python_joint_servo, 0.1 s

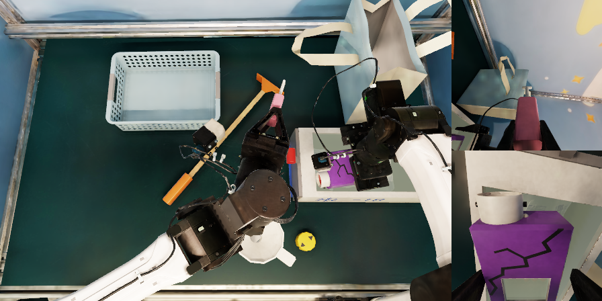R joints 4 103 88 -74 -1 -96, 339 -288 131, 2 0 -100, 99 16 2, 91. L joints -58 100 87 0 -39 -101, 359 -78 343, 94 -31 -18, 18 -2 98, 24. Camera 150 -1 853, 29 1 -96, 0 -100 -1
right.servo_j([0.065, 1.797, 1.536, -1.294, -0.014, -1.674])
right.gripper.move(0.091)
left.servo_j([-1.007, 1.738, 1.522, 0.000, -0.688, -1.763])
left.gripper.move(0.024)

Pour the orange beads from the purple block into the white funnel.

right.servo_j([0.070, 1.776, 1.492, -1.245, -0.020, -1.660])
right.gripper.move(0.092)
left.servo_j([-0.936, 1.643, 1.508, -0.244, -0.567, -1.773])
left.gripper.move(0.000)
